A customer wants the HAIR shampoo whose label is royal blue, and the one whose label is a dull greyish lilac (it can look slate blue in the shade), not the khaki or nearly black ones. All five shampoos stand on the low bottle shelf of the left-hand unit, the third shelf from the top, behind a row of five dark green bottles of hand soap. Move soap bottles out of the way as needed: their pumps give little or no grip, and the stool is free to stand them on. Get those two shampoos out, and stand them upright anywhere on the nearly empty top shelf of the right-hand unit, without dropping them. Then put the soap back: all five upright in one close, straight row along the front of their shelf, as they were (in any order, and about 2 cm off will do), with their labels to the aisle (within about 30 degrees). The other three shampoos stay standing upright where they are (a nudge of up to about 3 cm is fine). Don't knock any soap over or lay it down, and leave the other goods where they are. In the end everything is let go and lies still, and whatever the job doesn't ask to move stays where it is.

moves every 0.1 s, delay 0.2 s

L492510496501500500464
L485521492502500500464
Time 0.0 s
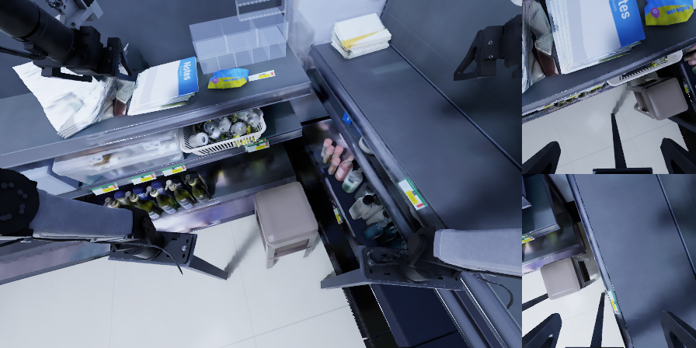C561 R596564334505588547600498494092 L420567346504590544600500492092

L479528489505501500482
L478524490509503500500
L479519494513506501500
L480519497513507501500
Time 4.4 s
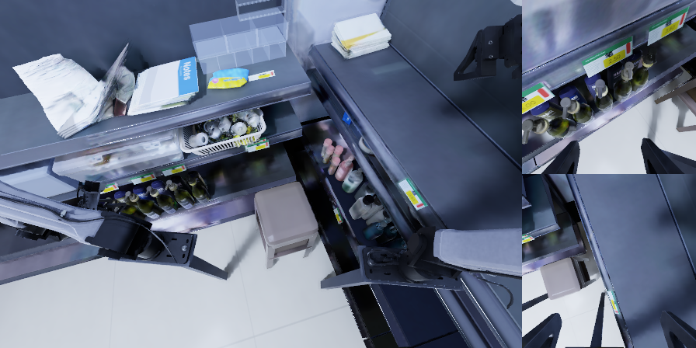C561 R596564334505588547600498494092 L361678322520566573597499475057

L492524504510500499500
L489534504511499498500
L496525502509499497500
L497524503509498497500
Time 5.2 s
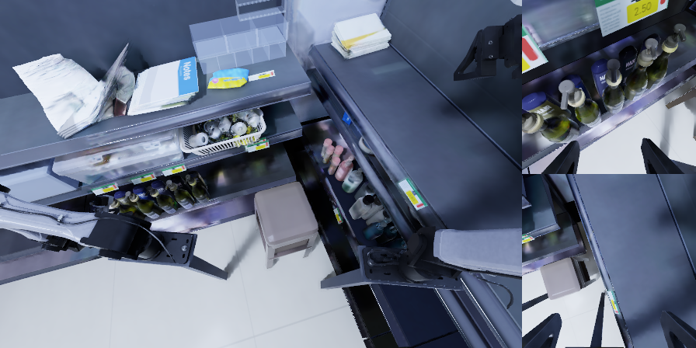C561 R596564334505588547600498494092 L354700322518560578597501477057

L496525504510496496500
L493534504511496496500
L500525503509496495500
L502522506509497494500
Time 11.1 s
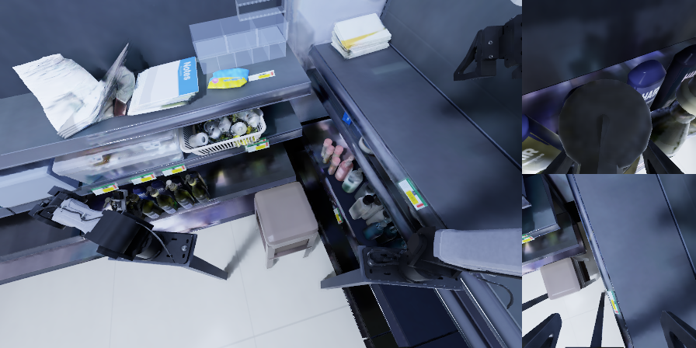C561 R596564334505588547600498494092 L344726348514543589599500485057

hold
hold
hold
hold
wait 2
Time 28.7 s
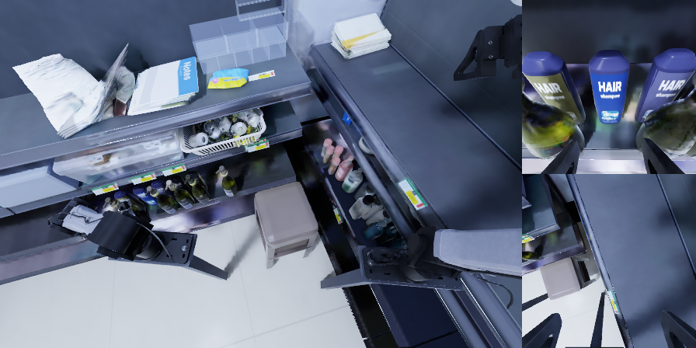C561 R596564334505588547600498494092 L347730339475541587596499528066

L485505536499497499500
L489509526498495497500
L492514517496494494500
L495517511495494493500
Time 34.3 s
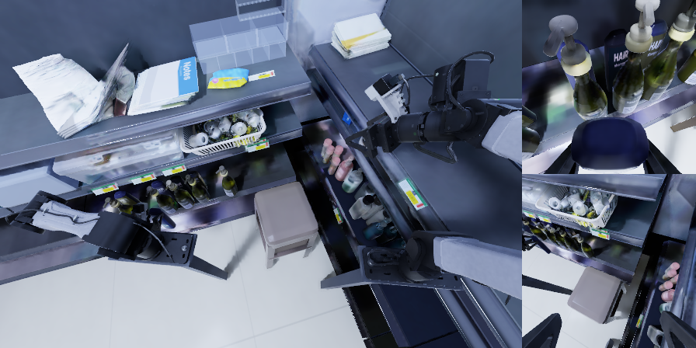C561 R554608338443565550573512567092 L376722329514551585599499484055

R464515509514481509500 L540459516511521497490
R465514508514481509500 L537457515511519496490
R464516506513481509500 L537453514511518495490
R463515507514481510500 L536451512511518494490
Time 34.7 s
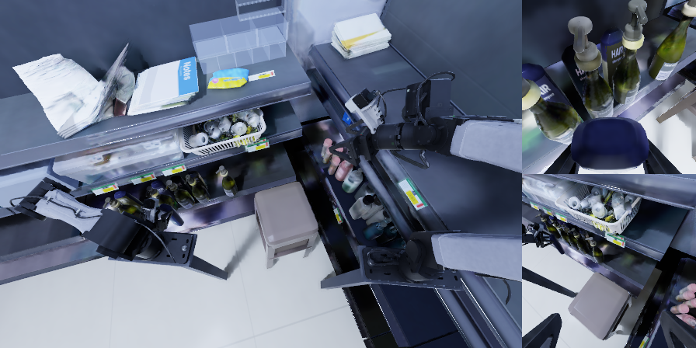C561 R544618340430558543559512580092 L390718333533551579592501461055

R462517506514481510500 L537448510510517493490
R462519504513482510500 L538446508510517492490
R462518503513482511500 L539445506509517492490
R462518503513482511500 L540444505509516491490
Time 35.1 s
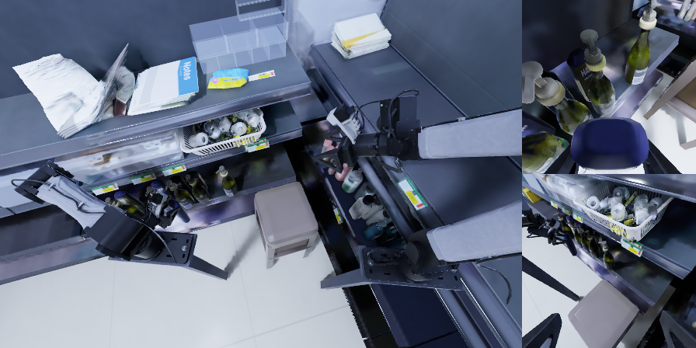C561 R535627341422552535547511588092 L399711335545551573584502446055

R472509502511486509500 L531452505508511490490
R472507503511487509500 L531452504507511490490
R469507506512487510500 L533451504506512489490
R464517505510485511500 L539446504506514489490
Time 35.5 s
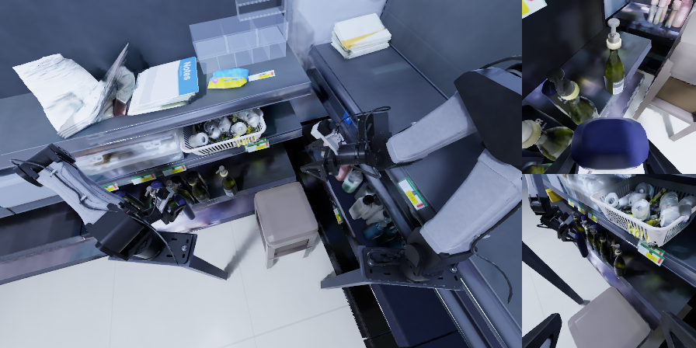C561 R527636340415546527535510593092 L408703335556551565574503433055

R472511503508488509500 L531452503505510489490
R473508503508489510500 L533452502504509489490
R470509503508488511500 L535451501504510488490
R465520501506487511500 L541447501503513488490
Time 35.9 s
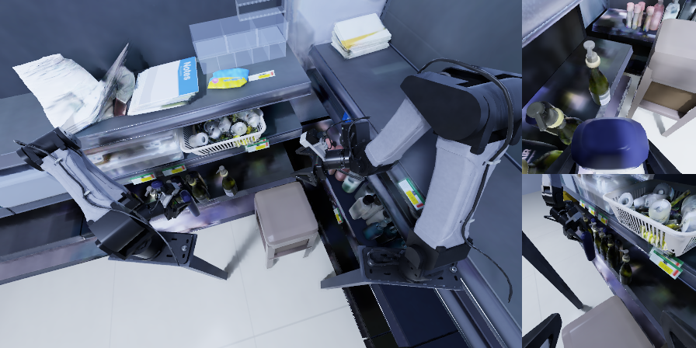C561 R519644341411540520525507597092 L416696336565550556564504423055

R473515498504489509500 L532454502503509488490
R475513497503490509500 L533455502503508488490
R473513499503490510500 L538455500502508488490
R469523498502488510500 L545451501501510487490
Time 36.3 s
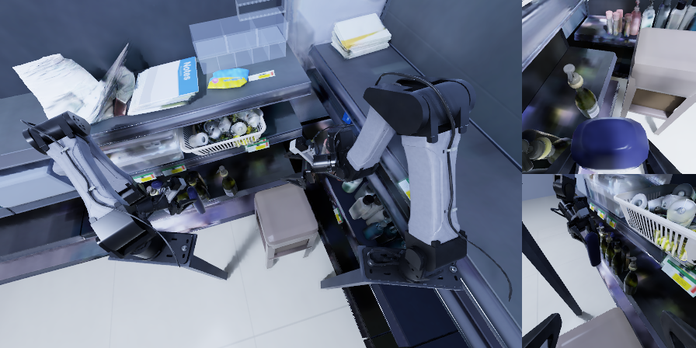C561 R510653342406533513515504599092 L427688336574550545550504414055

R476519493501490508500 L536456503502507488490
R476518493501490508500 L533459507503505488490
R474518494501489509500 L534461509503504489490
R470526495500488509500 L542459509503506489490
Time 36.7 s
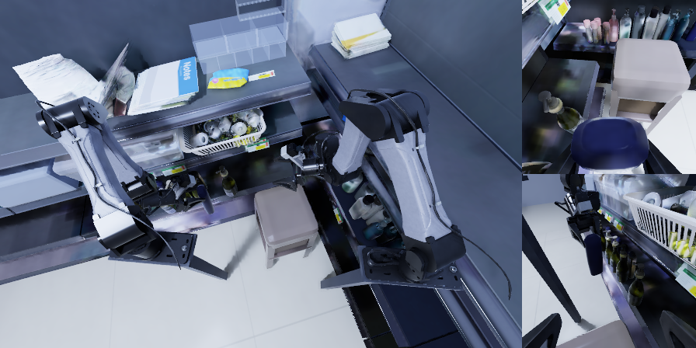C561 R502661343404527506507503600092 L438682335579551534539501408055

R478521490499490507500 L535462508503505489490
R479522489498490507500 L533464510503503488490
R476523491499489508500 L534465512504503489490
R471530492499488508500 L541464511504505489490
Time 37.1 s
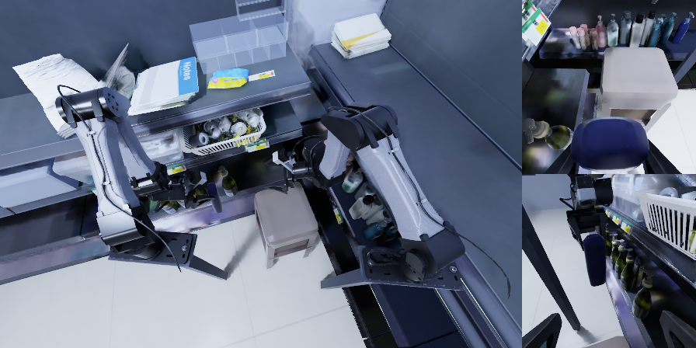C561 R495668342403522499500503600092 L448678335582551527532499405055

R480523488498490506500 L534466510504504489490
R481523486497490505500 L526469511504502490490
R479525489498489506500 L522471512504501491490
R475530491499488507500 L524472511505503492490
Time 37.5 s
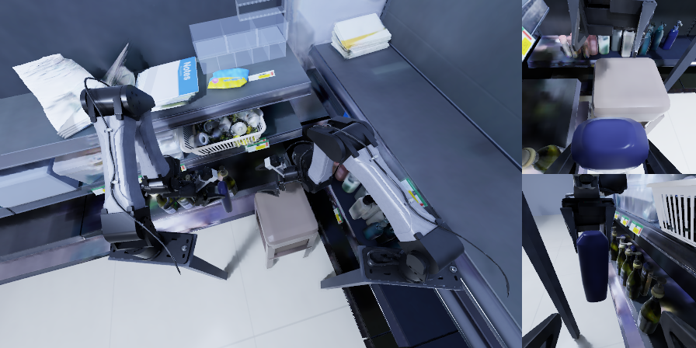C561 R486677343402516491491501600092 L459675335585548523527497404055

R477533486497488505500 L520474507504504492490
R480532484496489504500 L512476506504502492490
R476521483496492503500 L505477506504501493490
R474513483496494501500 L504478506505501493490
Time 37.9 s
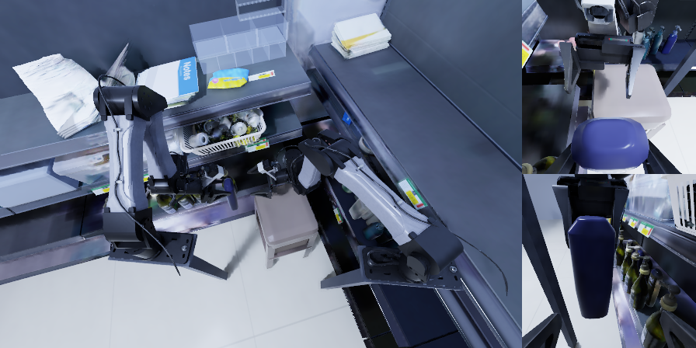C561 R479685343402510483483499598092 L464674336585548521525497403055

R474506482496496500500 L504478504505502493490
R479505487497498500500 L504478504505502493490
R484509492496501499500 L504480504505502494490
R489512494496502498500 L504484503504503494490
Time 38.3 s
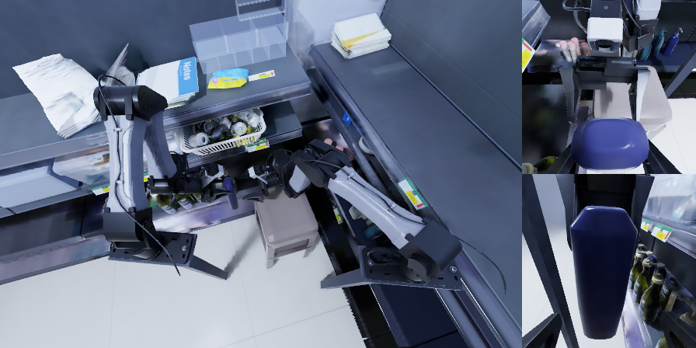C561 R470685338403507476475498597092 L463672337585547522526497404055

R490513495496502498500 L504489500502503495490
R491512494497502498500 L503494498500502496490
R491512495496502498500 L501498498
R492513494496502497500
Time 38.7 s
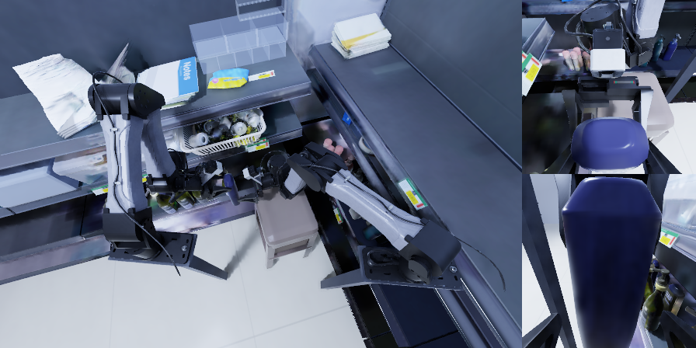C561 R466685338403507476476498597092 L465668338588542522524500403055

R492514494496501497500
R493514494496501497500
R496514495496501497500
R499515496495502497500
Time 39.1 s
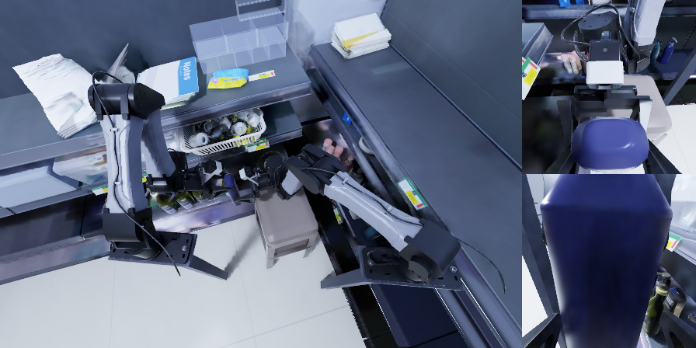C561 R463684337403506476476497597092 L465668338589541521524499403055

R501516496495502496500
R501515496495502496500
R501515496495501497500
R501514495496501497500
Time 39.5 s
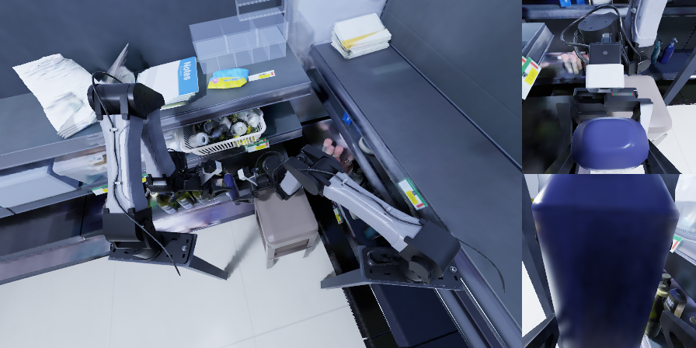C561 R463685337403507476476498597092 L465668338589541521524499403055

R501512495496501497500
R501508497497500498500
R501504499
R501502500
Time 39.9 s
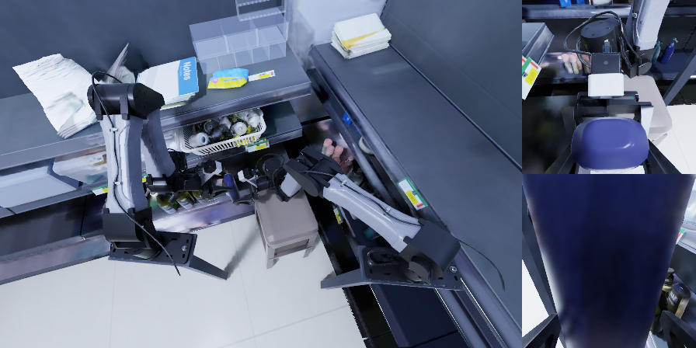C561 R463688336403508477477501597092 L465668338589541521524499403055

hold
R500498501
R500497502
R500498501
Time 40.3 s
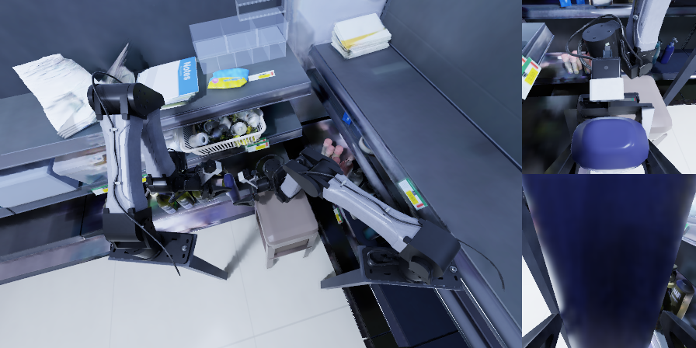C561 R463689336403509477477503597092 L465668338589541521524499403055

R500498501
R500498501
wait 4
R500499501501501500460
R500499501501501500460
R500499501501500500460
R499498501501501500460
R499499501501501500460
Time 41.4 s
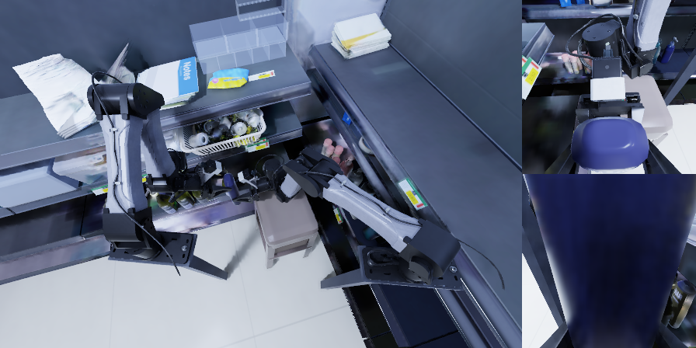C561 R463689335403509476476503597057 L465668338589541521524500403055

R499499501501501500460
R500499502
R500499502
R500499502
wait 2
R499499501
R499498501
R499498502
R499498502
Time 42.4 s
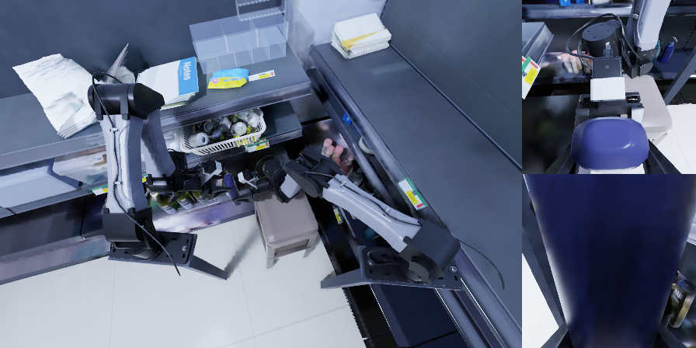C561 R463689335403509476476503597057 L465668338589541521524499403055

R499498502
R499498502
R499498502
R499498501
R499498501
R499498502
R499498502 L500499501500500500517
R499498502 L500499501500500500517
R499498501 L500499501500500500514
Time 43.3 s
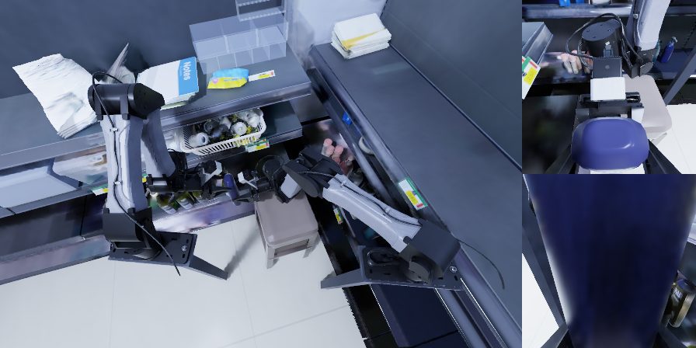C561 R463689335403509476477503597057 L465668338589541521523499403055

R498493498500497503490
R498490496501496504490
R498490497501496504490
R512487500501498504490 L487501498502498501500
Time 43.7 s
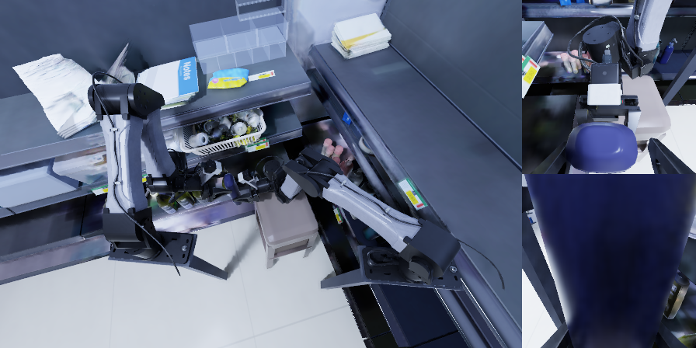C561 R463691336403512481481504598057 L465668338589541521524498403070

R525484504501499504490 L474502496502496501500
R535478507501502503490 L462506494501494501500
R538468515502505503490 L460510490500494501500
R533455520505506505490 L463512487500496501500
R524444521508506507490 L467519488499495501500
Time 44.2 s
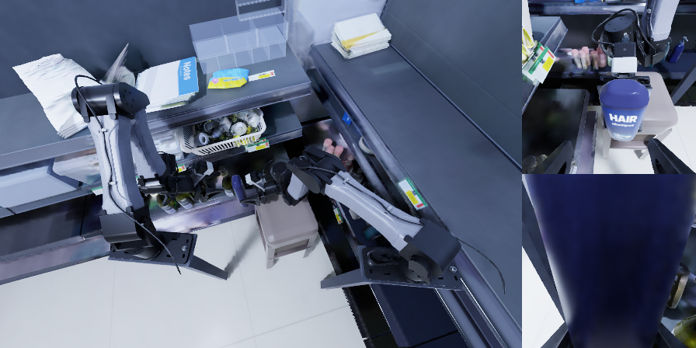C561 R474693336402514484485510598057 L454670338586542531534500406070

R521442519508506506490 L470525486498494500500
R520444516507506505490 L474531482495493499500
R514458512505504504490 L486525480494496498500
R513459514505506504490 L487525483495495499500
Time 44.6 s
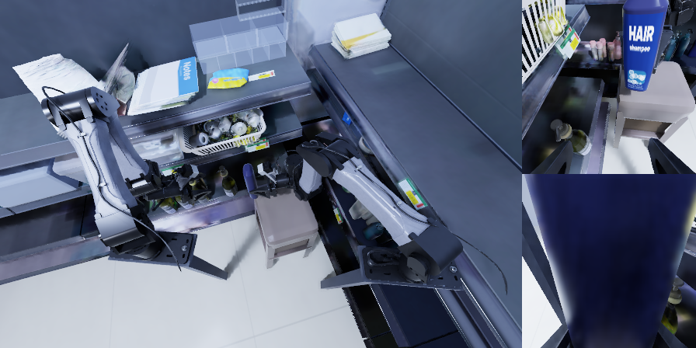C561 R483678342401512493494506600057 L439677340580543542545503411070

R515458514504507503490 L484527486496493499500
R520454514502509502490 L479534486495490499500
R514459517504508503490 L484527486495493499500
R514457520505510503490 L485526487495493500500
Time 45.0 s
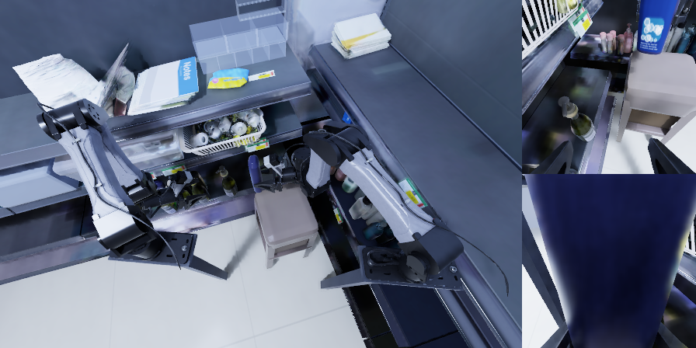C561 R488668344401511499499506600057 L431684339575543551555504416070

R516457519503511502490 L484529488494493500500
R521454517502512501490 L480536487493490500500
R515460517503509502490 L487530485493492499500
R515459520504510502490 L487528485493492499500
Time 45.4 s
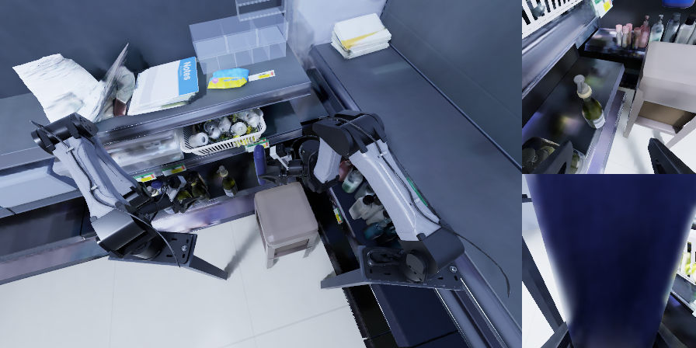C561 R493658347401511507508504600057 L422692339568543559564505423070

R517461518502511501490 L484529487494491499500
R522458516500512501490 L478534488494488500500
R517465515501510501490 L487528486493491499500
R518465517500510501490 L490525487493491498500
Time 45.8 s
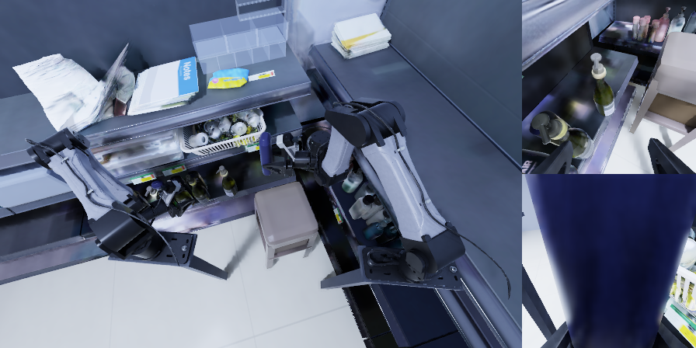C561 R498646351402509516516501599057 L413699339560544567573505432070

R520467516499511500490 L486525490495490499500
R523464516497512500490 L480528491495487499500
R518470515498510500490 L486523490495489499500
R520471518498511500490 L487521491495489498500
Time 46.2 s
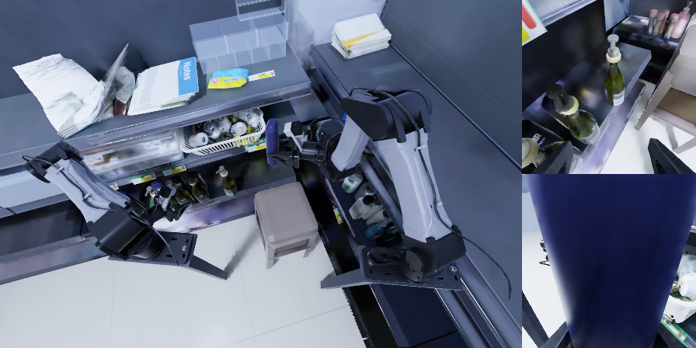C561 R503637355403508523523500597057 L408704338553544572579504439070

R523474518497513499490 L486520492496488498500
R529472520495515499490 L482523492496485498500
R523476517497512500490 L487519492496488498500
R524477521498513500490 L487518493497488498500
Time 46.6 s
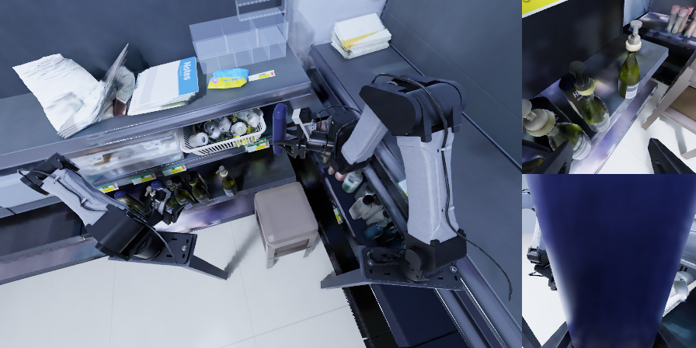C561 R509627360406508533533499594057 L400709336543544579587503451070

R527481521497514500490 L484518494497487499500
R532479524496515500490 L480521493497484499500
R527481520497513500490 L487518493497487498500
R528481523498514501490 L485518494497487499500
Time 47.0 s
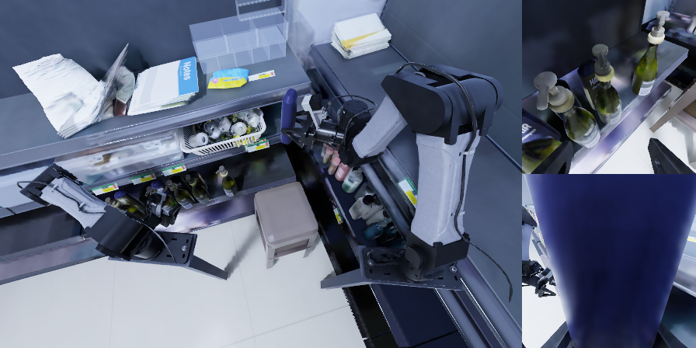C561 R516621365410508542542500591057 L395712336534544583592503461070

R529484524498515501490 L482518495497486499500
R534484529497516501490 L477520495497484499500
R529485525498514501490 L484517494497487499500
R530483528500514501490 L483517494497486499500
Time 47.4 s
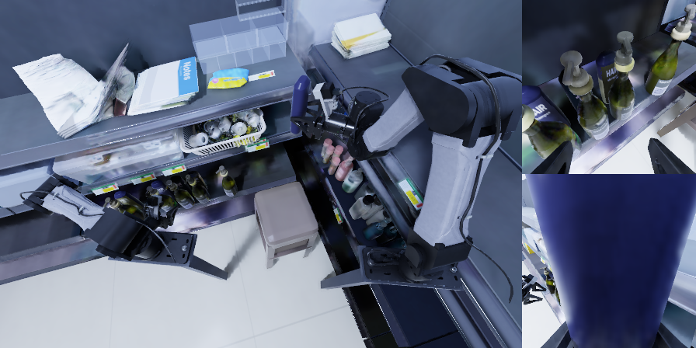C561 R525618373416510554554501584057 L388716335522543587597501475070

R530482532502515501490 L481518495497485499500
R534479537503517501490 L477521494497483499500
R529479531503514501490 L483518494497486499500
R530481532503515501490 L481516497498486500500
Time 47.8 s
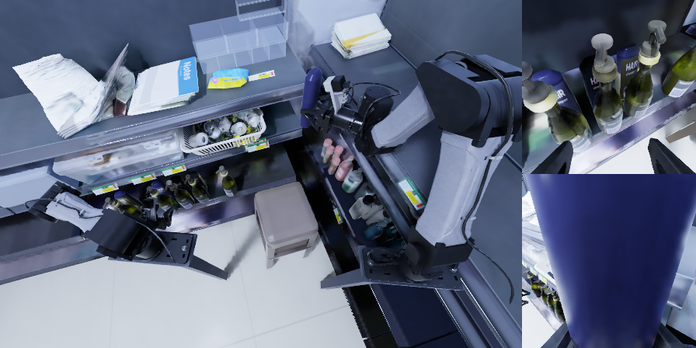C561 R532617379422511562563502578057 L382719335512543589599500486070

R532483533503515502490 L479516499498485500500
R536482538504517502490 L475518501498483500500
R531485532503514502490 L481515499497486500500
R532491532502515501490 L485511503497489500500
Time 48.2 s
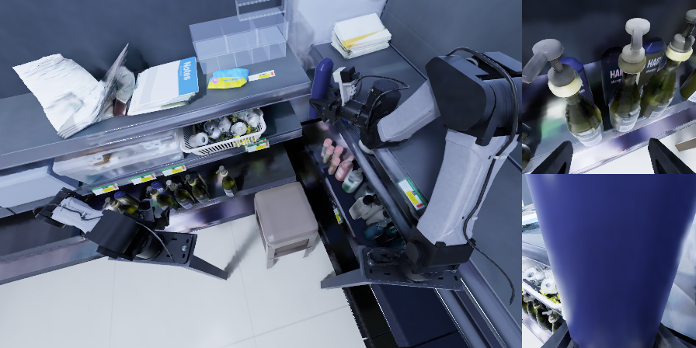C561 R540614387430509571572501570057 L376723335502543590600500498070

R533497533500516501490 L487509508498491500500
R537499537500517501490 L487510512498492501500
R532502531500515501490 L493510510498494501500
R535504531499516502490 L498508504497495500500
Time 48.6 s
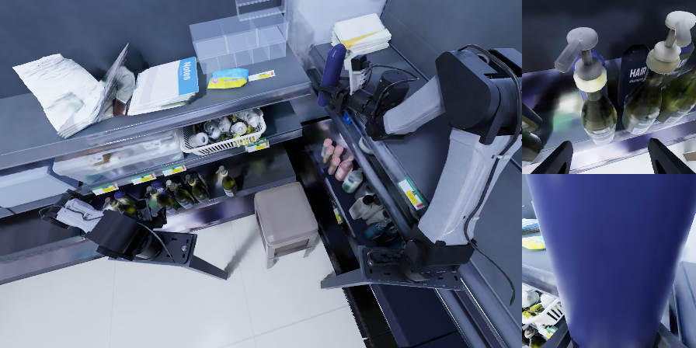C561 R549610397441507580581499559057 L370724338495543590600499506070

R536504533499516502490 L501508498497495500500
R539501538500518502490 L502507497497496501500
R534500531500515501490 L503507497498497502500
R536500530500516501490 L503507497498498502500
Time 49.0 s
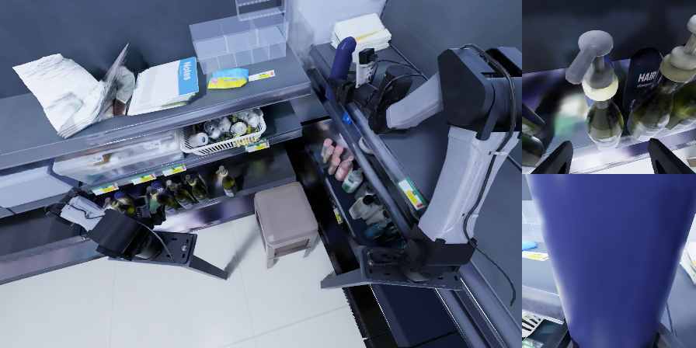C561 R558611405452507587587500549057 L369725339493544590600498509070

R537501532500516502490 L503506498
R541501537501518502490 L502503499
R535501529501515502490
R537500529501516502490
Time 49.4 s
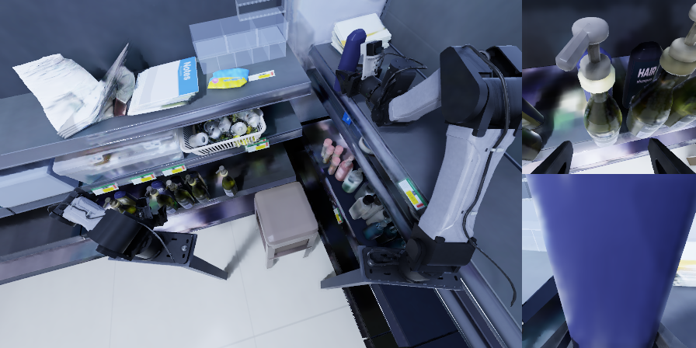C561 R565610412461507592592500539057 L370727338492545589599498510070

R538499531501517501490
R542498537502519501490
R536498528501516501490
R538501527501516502490
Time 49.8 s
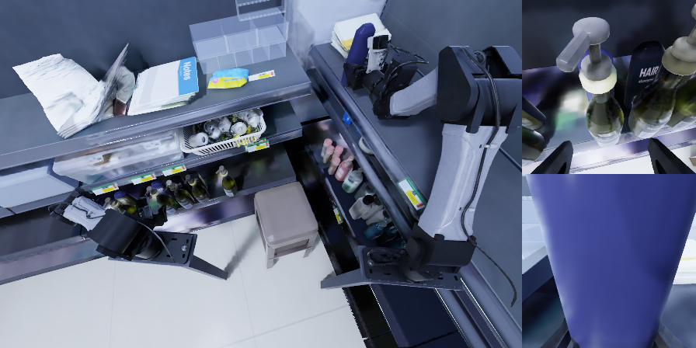C561 R575610422474507596597499526057 L370726338491545589599499511070

R539503528501516502490
R540503532502517502490
R535502525502515502490
R528508517502512501490
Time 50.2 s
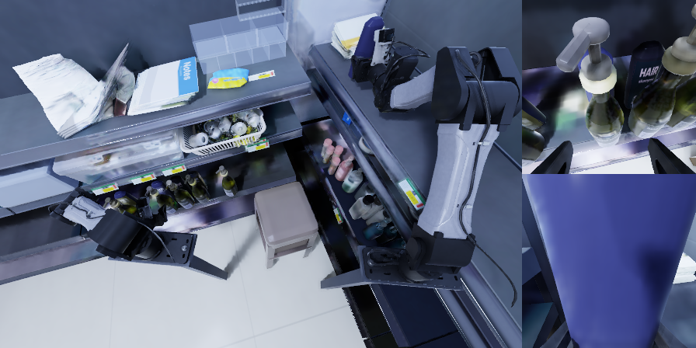C561 R583611430486507599599500514057 L370726338491545589599499511070

R522511512502509501490
R518513511502507501490
R517511510503506501490
R517506509504506501490
